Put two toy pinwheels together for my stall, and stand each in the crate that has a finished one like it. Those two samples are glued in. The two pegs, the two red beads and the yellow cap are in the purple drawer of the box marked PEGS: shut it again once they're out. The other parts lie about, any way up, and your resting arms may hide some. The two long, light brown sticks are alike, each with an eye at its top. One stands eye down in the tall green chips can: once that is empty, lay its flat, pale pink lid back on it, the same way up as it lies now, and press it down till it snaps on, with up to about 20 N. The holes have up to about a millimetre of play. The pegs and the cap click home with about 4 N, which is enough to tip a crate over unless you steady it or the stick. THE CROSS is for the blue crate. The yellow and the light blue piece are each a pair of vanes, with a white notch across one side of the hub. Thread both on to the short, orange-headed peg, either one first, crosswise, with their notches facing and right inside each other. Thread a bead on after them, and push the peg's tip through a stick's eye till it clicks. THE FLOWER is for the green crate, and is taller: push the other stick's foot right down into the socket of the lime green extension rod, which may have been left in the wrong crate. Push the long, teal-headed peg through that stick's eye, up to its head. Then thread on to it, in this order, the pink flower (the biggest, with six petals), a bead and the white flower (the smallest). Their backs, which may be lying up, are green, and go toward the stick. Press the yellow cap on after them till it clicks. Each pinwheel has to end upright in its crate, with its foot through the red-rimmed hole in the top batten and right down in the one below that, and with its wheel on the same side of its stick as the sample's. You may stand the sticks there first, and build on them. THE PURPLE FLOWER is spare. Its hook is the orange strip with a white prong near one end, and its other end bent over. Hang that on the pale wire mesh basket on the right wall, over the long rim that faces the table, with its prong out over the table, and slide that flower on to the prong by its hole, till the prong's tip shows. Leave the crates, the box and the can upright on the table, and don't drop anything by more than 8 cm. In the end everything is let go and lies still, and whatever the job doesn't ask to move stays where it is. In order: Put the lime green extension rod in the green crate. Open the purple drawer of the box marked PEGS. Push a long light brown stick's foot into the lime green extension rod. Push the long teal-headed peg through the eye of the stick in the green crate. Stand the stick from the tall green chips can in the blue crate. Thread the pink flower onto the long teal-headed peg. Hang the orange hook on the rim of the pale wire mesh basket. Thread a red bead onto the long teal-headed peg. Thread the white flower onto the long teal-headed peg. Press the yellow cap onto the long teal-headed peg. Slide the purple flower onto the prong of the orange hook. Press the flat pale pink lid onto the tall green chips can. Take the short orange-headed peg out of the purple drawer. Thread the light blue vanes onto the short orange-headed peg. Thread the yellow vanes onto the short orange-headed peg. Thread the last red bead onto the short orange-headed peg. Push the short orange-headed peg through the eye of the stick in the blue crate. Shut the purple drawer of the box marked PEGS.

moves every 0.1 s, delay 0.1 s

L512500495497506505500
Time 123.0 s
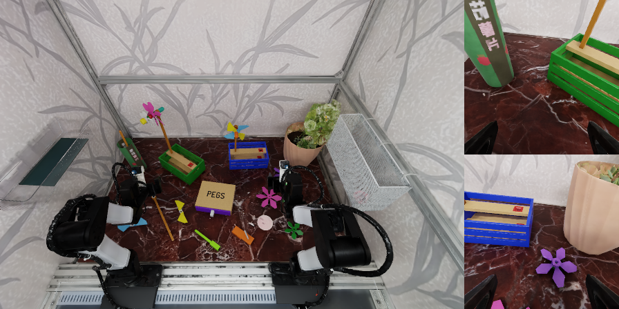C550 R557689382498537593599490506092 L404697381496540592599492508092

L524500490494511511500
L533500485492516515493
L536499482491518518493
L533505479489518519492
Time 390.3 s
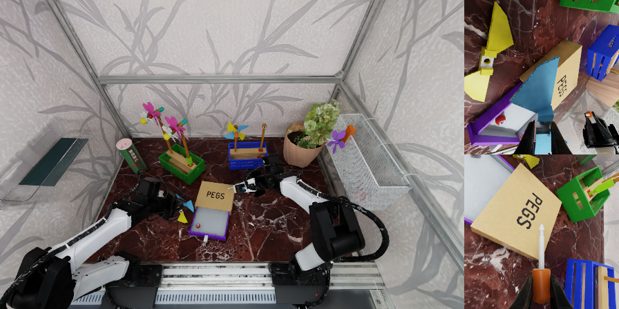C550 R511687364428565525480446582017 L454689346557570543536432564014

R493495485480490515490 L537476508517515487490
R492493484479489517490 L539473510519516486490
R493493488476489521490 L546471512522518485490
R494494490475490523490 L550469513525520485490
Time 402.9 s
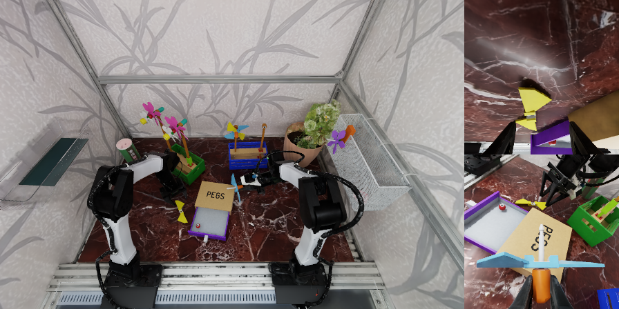C550 R509687361411546496480469593017 L442708356523595477586492551053

hold
hold
hold
hold
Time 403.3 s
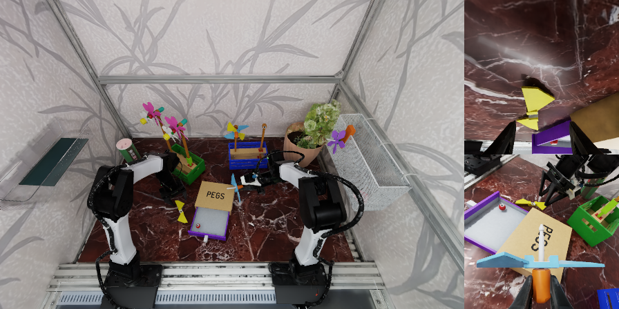C550 R509687361411546496480469593017 L442708356522595476585493551053

L501507500498500500500
L501512500497500501500
L501515500495500501500
L501511502497500501500
L502507504499500500500
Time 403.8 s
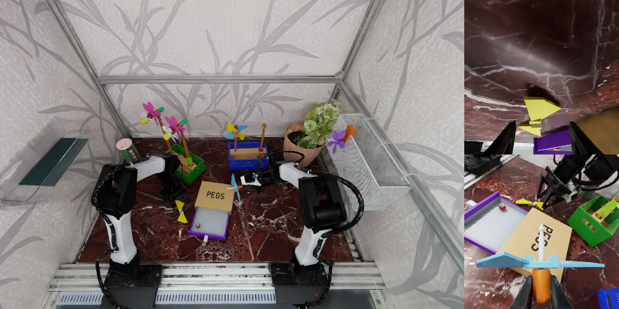C550 R509687361411546496480469593017 L442713354521593470586497552053

L502504506500500500500
L502504507
L502505507500500500500
L502506508500500500500
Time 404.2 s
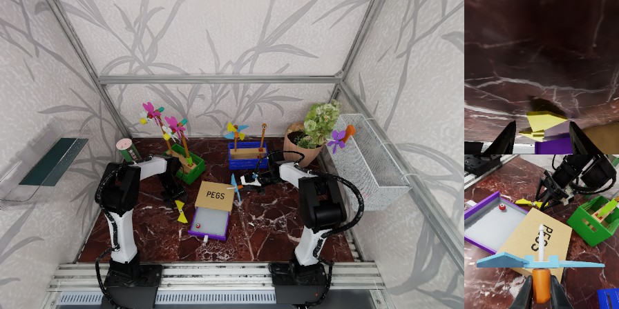C550 R509687361411546496480469593017 L441715353520592467586500552053

L503505508500500500500
L503503508
L503503508
L503503508
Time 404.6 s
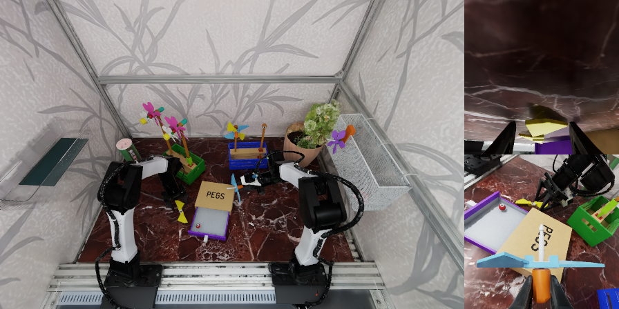C550 R509687361411546496480469593017 L442716353520592465586501552053

L502503508
L503503508
L503503508
L502503507
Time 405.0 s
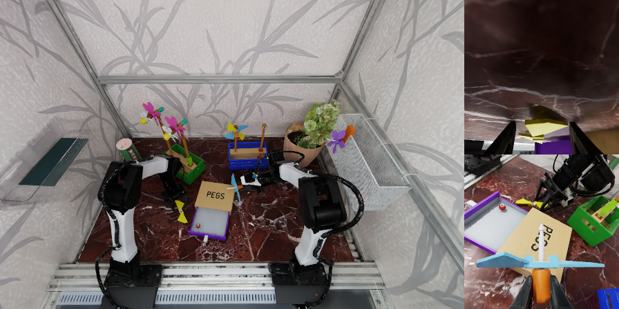C550 R509687361411546496480469593017 L442716354520591465586501552053

L502503506
L502502505
L502502505
L501500504
L501497502
L502497503
L502497506
L502498506
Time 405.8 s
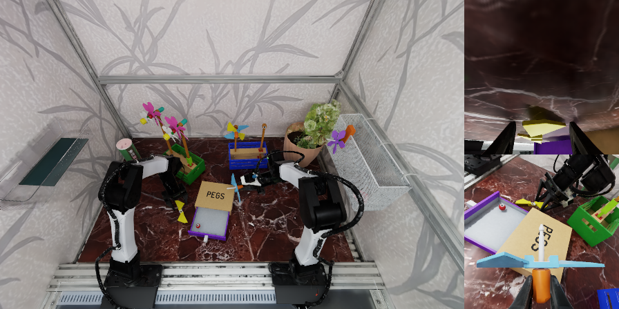C550 R509687361411546496480469593017 L442716354521592466586500552053

L502499505
hold
L501500500
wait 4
L501500500500500501460
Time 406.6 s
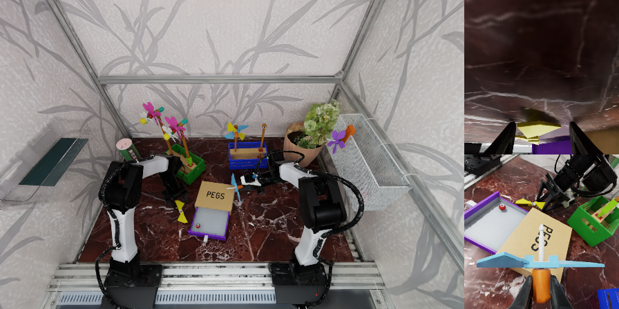C550 R509687361411546496480469593017 L442716355521592467586499552053

L501500500500500501460
L500500500500500501464
L499500500500500501466
L499500500500500501466
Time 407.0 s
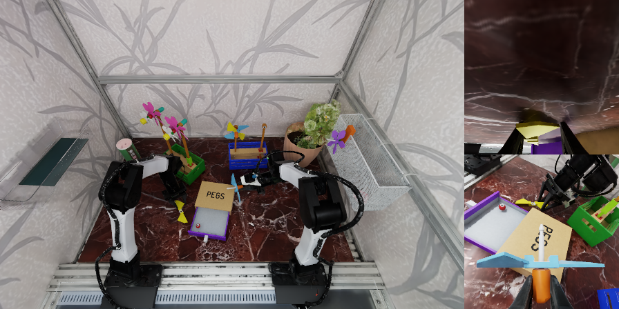C550 R509687361411546496480469593017 L442716356521592467585499552034

L499500500500500500466
L499485499
L499470499
L499471499
L500473496
L500478492
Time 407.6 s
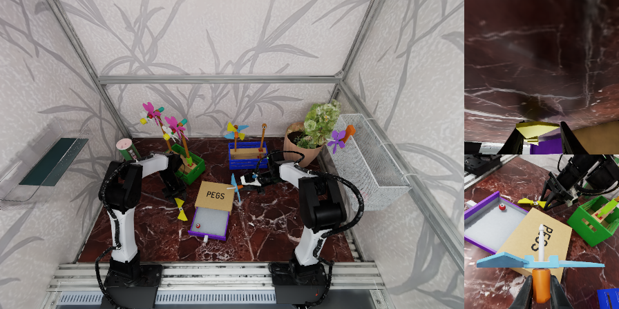C550 R509687361411546496480469593017 L442714358520593469585499552034

L500480491
L500480493
L501480493
L501482494
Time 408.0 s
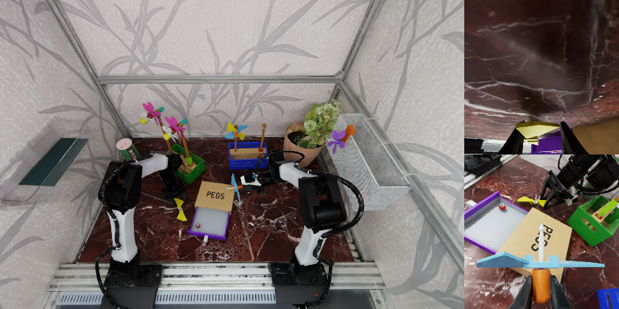C550 R509687361411546496480469593017 L442712356519593468585500552034

L501488496
L501495497
L501500498
L501502499
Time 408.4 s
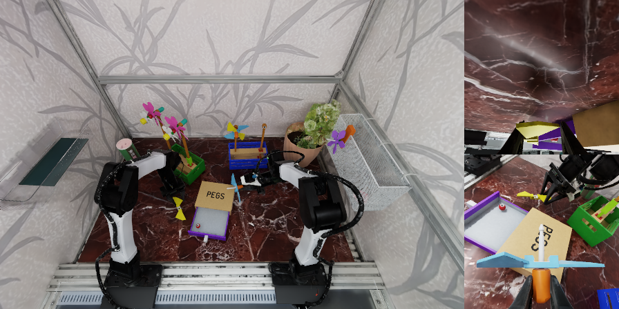C550 R509687361411546496480469593017 L442708356520593468585500552034

L501502500
L501502500
L501502500
L501502500
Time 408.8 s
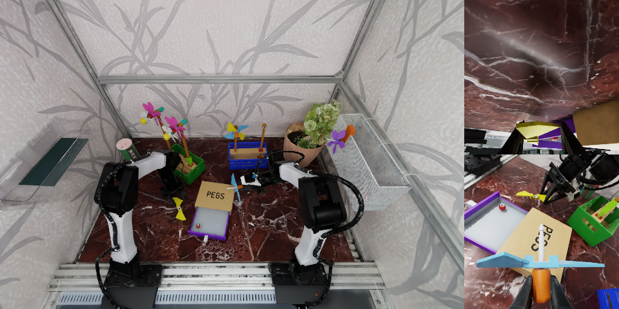C550 R509687361411546496480469593017 L442708355520592467585500552034

L500502501
L500502501
L500502501
L500502501
L500502501
L500502501
L500502501
L500502500
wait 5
R491501507497506497490
R482502514494511494490
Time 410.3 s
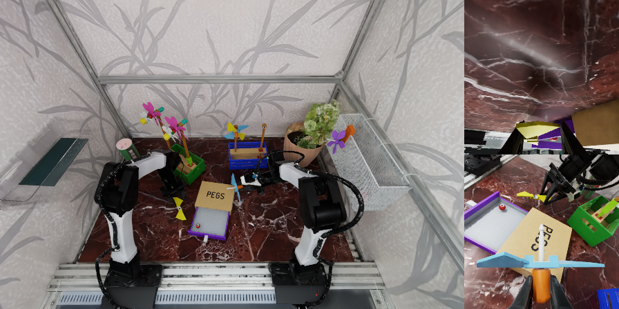C550 R509686361411546497481470593017 L442708356520592468585499552034

R475501521492517493490
R472498525492521492490
R472492529492526495490
R472486532492529498490
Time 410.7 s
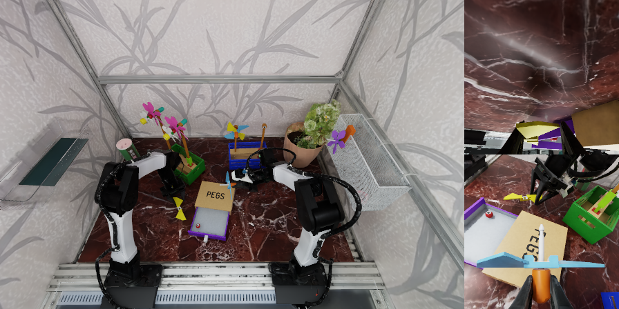C550 R499686366414551504492480598017 L442708356520592468585499552034

R472479532493530503490
R473473533493531507490
R474467530494530511490
R474462528494529514490
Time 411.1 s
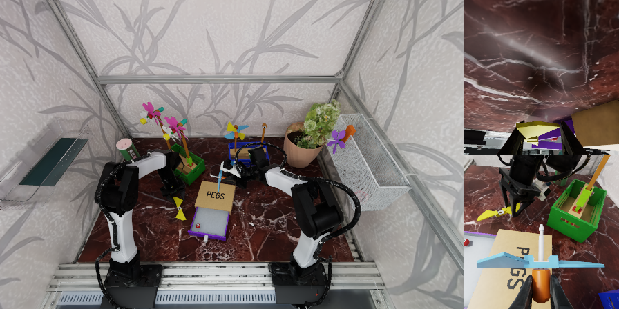C550 R489681371415549519517490598017 L442708356520592468585499552034

R475458525495527517490
R477454522495526519490
R479452519495525521490
R481449516495523523490
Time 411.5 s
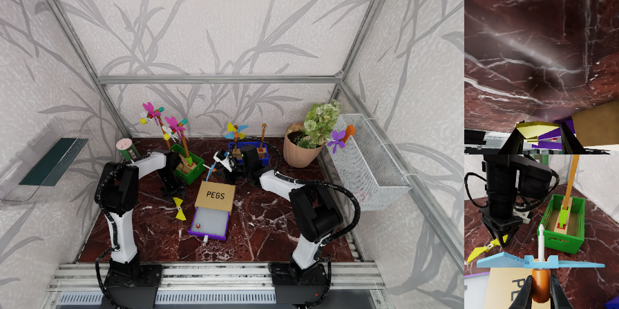C550 R481673375414540532537504593017 L442708356520592467585500552034

R483446514495521525490
R485445512495520527490
R487444509495518528490
R489443506495516529490
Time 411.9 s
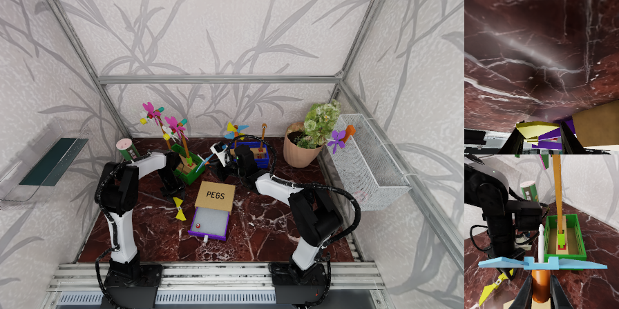C550 R474662376413526542548522585017 L442708355520592467585500552034

R491441503495515530490
R493440501495514530490
R496440498495512531490
R498440497495511532490
